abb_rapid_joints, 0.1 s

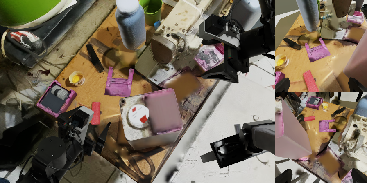R joints -11 69 74 -84 -48 -68, 221 -220 254, 25 71 -65, 90 -43 -12, 92. L joints -47 44 17 2 0 5, 206 101 130, 63 -65 -44, -74 -66 -8, 92. Camera 7 -11 853, 30 -4 -95, -32 -94 -6
T_ROB_R: MoveAbsJ [-10.8,69.2,73.9,-84.1,-47.8,-67.7], vmax, fine, tool0;
T_ROB_R: g_MoveTo 92.0;
T_ROB_L: MoveAbsJ [-46.8,44.0,16.7,1.9,-0.4,4.6], vmax, fine, tool0;
T_ROB_L: g_MoveTo 91.7;

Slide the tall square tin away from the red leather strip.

T_ROB_R: MoveAbsJ [-7.8,71.0,71.4,-88.1,-54.5,-77.3], vmax, fine, tool0;
T_ROB_L: MoveAbsJ [-59.7,37.8,14.9,2.2,-18.9,-2.3], vmax, fine, tool0;
T_ROB_L: g_MoveTo 92.0;
